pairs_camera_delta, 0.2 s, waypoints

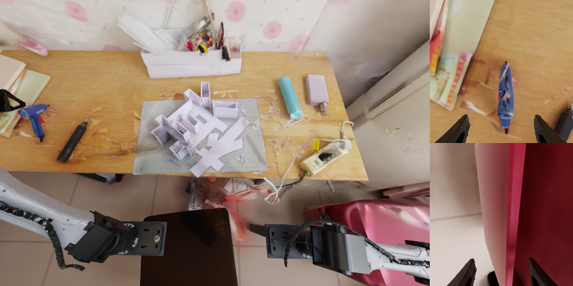R 567 476 848, 41 35 84, 91 -21 -36, 60. L -647 -116 534, -10 -9 99, 98 -18 8, 73. Camera 1291, -1 -40 -92

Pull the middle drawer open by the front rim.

R: position x=+2 y=+2 z=+4 rotation rx=+0.0 ry=+0.2 rz=-0.1 grip=+1 | L: rotation rx=+0.1 ry=+0.0 rz=+0.0 grip=-1
